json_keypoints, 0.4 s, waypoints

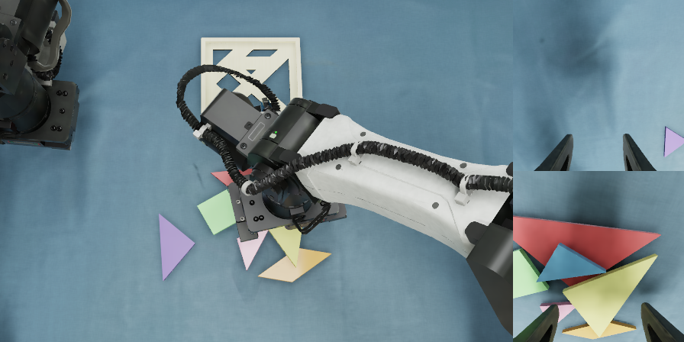R 202 -40 27, -2 -1 -100, 23 -97 0, 76. L 284 235 98, 8 -1 -100, -9 -100 0, 46. Camera 2 1 853, 30 -1 -96, 0 -100 1
{"right": {"points": [204.5, -39.2, 146.8, 191.4, 6.9, 26.7, 213.5, -86.9, 26.9]}, "left": {"points": [274.3, 236.0, 217.5, 281.0, 202.0, 98.0, 287.1, 267.7, 97.9]}}

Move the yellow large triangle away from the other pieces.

{"right": {"points": [207.2, -39.4, 134.5, 195.3, 8.0, 14.6, 216.9, -86.9, 14.4]}, "left": {"points": [274.3, 236.0, 217.6, 281.3, 202.1, 98.1, 287.3, 267.8, 98.0]}}
